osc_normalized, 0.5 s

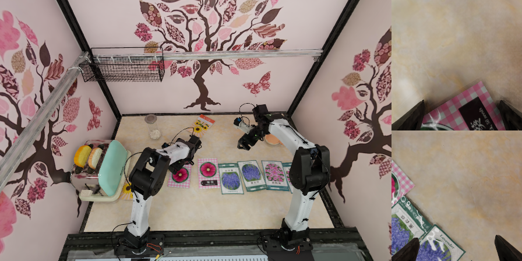R 436 -190 121, 25 32 -92, 76 -65 -2, 93. L 378 179 15, 29 42 -86, 82 -58 -1, 93. Camera -119 67 888, 64 -1 -77, -2 -100 -1

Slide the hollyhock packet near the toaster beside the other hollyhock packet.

[0.000, 0.000, 0.000, 0.000, 0.000, 0.000, -1.00, -0.132, -0.175, 0.011, 0.046, -0.060, -0.009, -1.00]
